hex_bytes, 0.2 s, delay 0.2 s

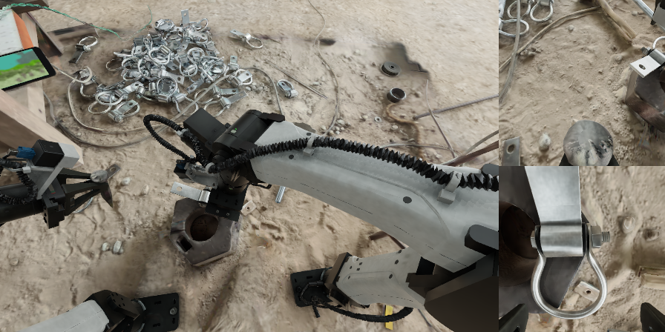R -23 457 162, -14 99 5, 23 -2 97, 88. L -282 400 159, 62 57 54, 66 0 -75, 19. Camera 570, 5 89 46, 100 -6 0

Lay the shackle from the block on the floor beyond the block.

7F78017FD80D8028011157EA80C8067F97ED7E6F4F
